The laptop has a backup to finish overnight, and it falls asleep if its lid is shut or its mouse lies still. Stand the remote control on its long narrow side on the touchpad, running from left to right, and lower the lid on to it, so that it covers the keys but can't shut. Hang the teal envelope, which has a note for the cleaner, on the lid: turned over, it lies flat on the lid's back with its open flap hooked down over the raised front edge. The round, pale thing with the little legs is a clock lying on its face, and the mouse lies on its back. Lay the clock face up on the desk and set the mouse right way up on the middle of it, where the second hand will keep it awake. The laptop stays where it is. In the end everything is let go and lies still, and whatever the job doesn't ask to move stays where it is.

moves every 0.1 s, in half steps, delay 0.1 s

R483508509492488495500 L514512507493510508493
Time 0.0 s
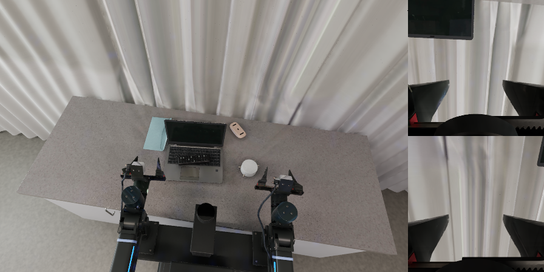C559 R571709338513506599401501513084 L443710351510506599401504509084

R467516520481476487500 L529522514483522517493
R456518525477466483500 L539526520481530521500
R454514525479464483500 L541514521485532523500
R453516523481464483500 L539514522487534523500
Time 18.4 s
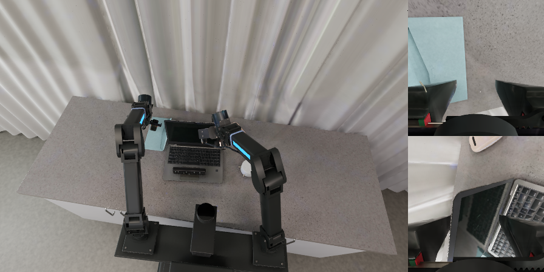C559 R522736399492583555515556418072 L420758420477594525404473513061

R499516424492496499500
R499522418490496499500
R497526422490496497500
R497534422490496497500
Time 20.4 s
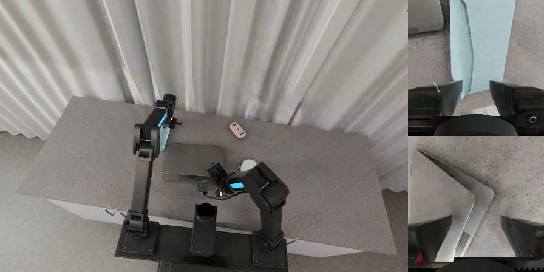C559 R520767350490591541530542414073 L447762426479594526404474514041

R500500500 L500500500
R498508500 L498498502
R500506500 L502496504
R502504498 L506500498
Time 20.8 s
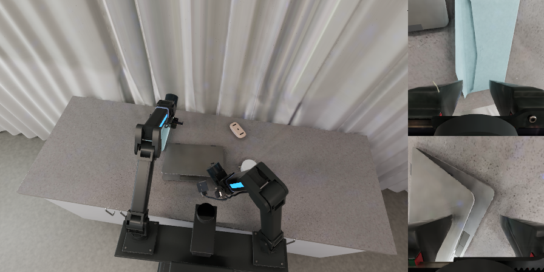C559 R520767350490591541530542414073 L447762426478594526404474514041

R504504498
R504504498
R504504498
R504488498 L512526505498498500500
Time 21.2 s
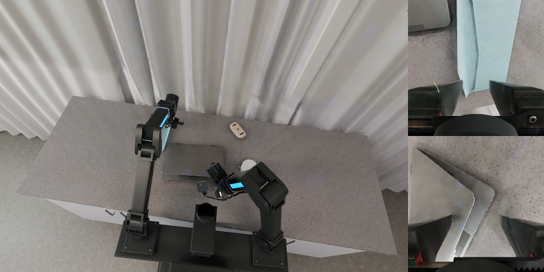C559 R520767350490590542530543415073 L448762426478594526404474514041

R504474498 L527552512496498500500
R502474500 L526552506
R511460491498500502500 L508550503
R523444479 L489548517
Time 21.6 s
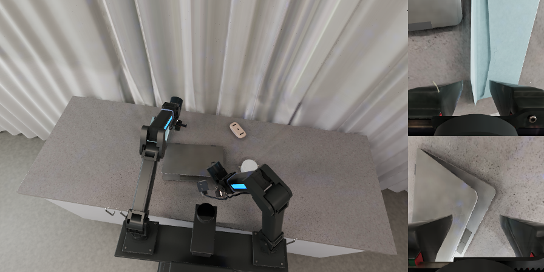C559 R520763350490591541530542414073 L452770428478595524404474514041

R521454483 L487538515
R511482489 L490522505500498502460
R506500496 L496500506502500502460
L500496506502500500473
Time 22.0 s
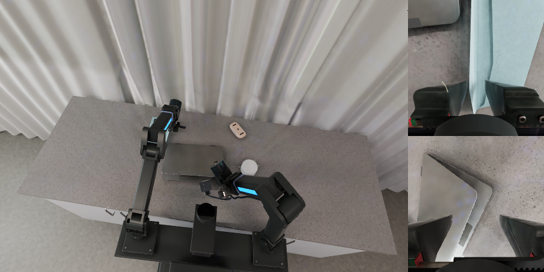C559 R523757347489591540529542414073 L450776429478594524404474513017

L500500502500500500493
hold
hold
hold
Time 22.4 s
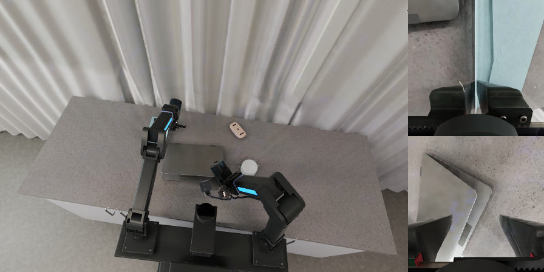C559 R523757347489591540530542414073 L450775430477594525404474513001

L499472492
L499442484
L499422484
L500436494
L499454490
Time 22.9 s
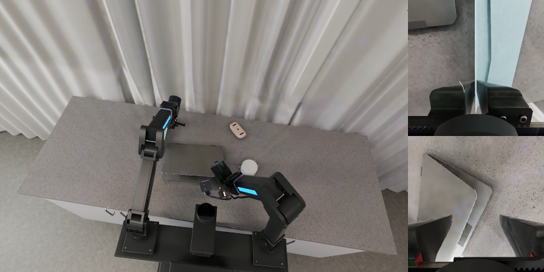C559 R523757347489591540530542414073 L450766428478594525404474513001

L499462484
L501458488
L502460494
L501470492
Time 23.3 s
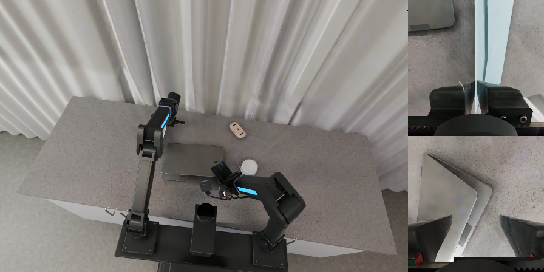C559 R523757347489591540530542414073 L449759426478594524404474513001

L499476492
L500478494
L500478496
L500480496
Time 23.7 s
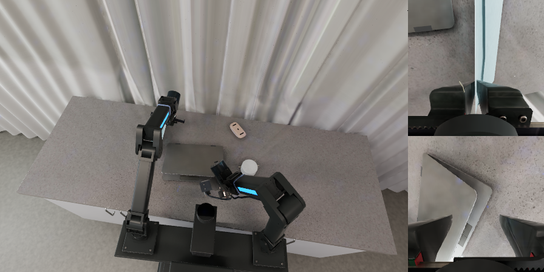C559 R523757347489591540530542414073 L449756425477594524404474513001

L502478496
L502482496
L500488498
L500492500
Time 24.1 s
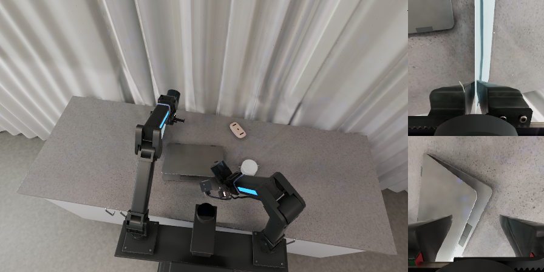C559 R523757347489591540530542414073 L449753424478594524404474513001

L500494500
L500494500
L500494500
L500494500
L500496500
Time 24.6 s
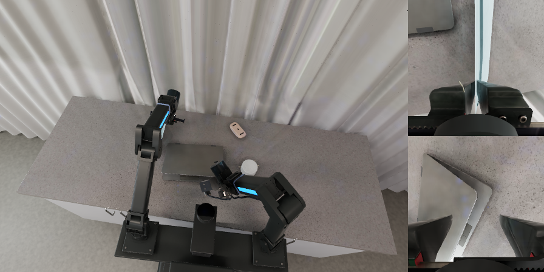C559 R523757347489591540530542414073 L449753424478594524404474513001

hold
hold
hold
R508500503500512504500 L504470494504490494500
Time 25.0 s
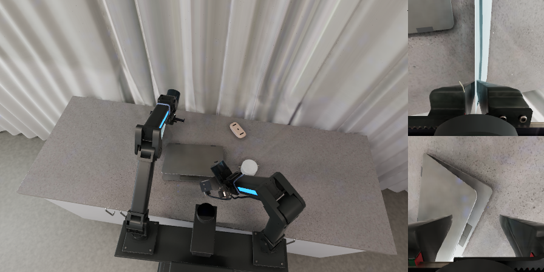C559 R523757347489591540530542414073 L449753424478594524404474513001

R516498507500522506500 L509442485507480490500
R520498507500528506500 L511432483509478487500
R520498507501532508500 L513432481511474485500
R522500507501534508500 L512438475509472483500
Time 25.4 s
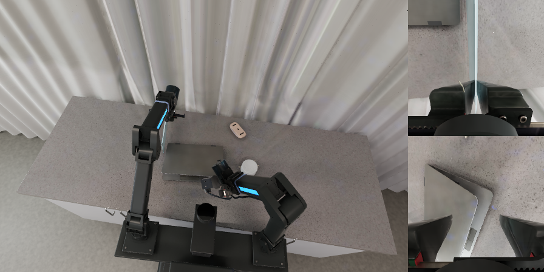C559 R525756348492590542518543412073 L451742422480594527402479501001

R520502505500528506500 L509448479507476488500
R520500507503532508500 L513446477509474485500
R525498508503538510500 L516446471511468481500
R527498510503542512512 L520444469513464479500
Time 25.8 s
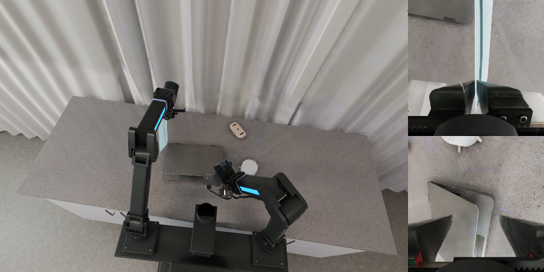C559 R529756349497590544497544410073 L453730417485594530402490482001

R527498510505542512512 L520448473515462479500
R527498508505542512507 L523464477515462479500
R525498510505542512500 L523472480515462479500
R525498512507542512500 L525480482517464479500
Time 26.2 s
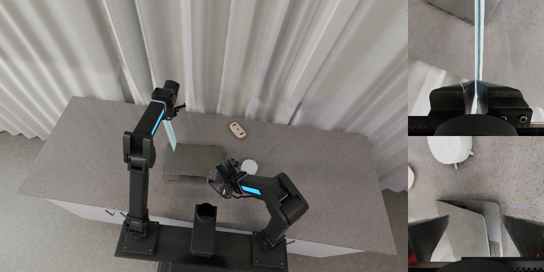C559 R533756349502589546475545414083 L457723411488593534408502462001

R525498510507542512500 L525486484517464479500
R525498510507540512500 L527494486517462479500
R525498510507540512500 L529500486517462479500
R525498510509540511500 L529508484517462479500
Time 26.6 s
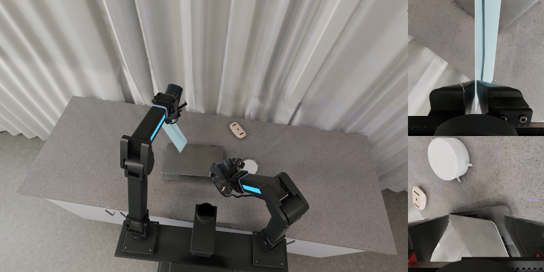C559 R536756350508587548453546424083 L462721407491591540420518443001

R523498511509540511500 L527512484519462479500
R523498511509538511500 L525516484519460479500
R521498511509538511500 L525520482519460481500
R521498511511538511500 L525524478517460481500
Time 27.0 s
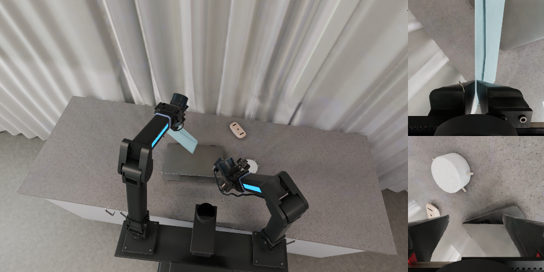C559 R540756352514586549433545441083 L469726401493588547441535427001

R521498509511538509500 L524526474517460481500
R521498509511538509500 L522528469517460481500
R521498511511538511500 L520530465517458483500
R523500511511536511500 L518532461517458483500
